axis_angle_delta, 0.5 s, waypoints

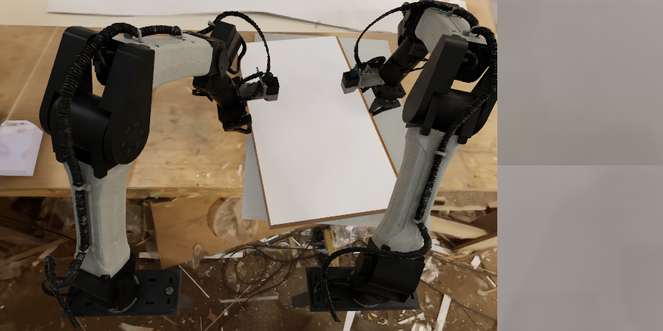R 455 -331 28, -2 23 -97, 99 13 1, 75. L 397 -7 41, 8 -41 -91, -99 -12 -3, 76. Camera -41 4 618, 46 -3 -89, -2 -100 2

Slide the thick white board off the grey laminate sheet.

right position: -0.3 0.6 -0.4; rotation: 0.65 0.64 -0.41 3.6; gripper: 7.6
left position: -0.8 1.4 -0.4; rotation: 0.44 0.90 -0.07 0.9; gripper: 7.6
